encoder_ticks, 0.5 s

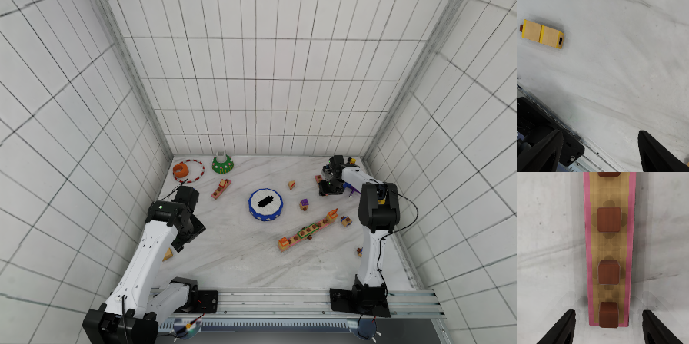R joints 7 127 96 -45 -3 -5, 474 -283 22, 22 6 -97, 12 -99 -3, 56. L joints -9 60 62 -83 -8 -54, 169 301 189, 17 11 -98, 72 -69 4, 62. Camera -129 61 893, 65 0 -76, 0 -100 0
2132,3493,3137,1531,2017,1996,56,1950,2734,2756,1100,1962,1428,62

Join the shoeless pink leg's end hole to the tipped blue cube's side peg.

2140,3509,3142,1558,2031,1988,55,1950,2734,2756,1100,1962,1428,63
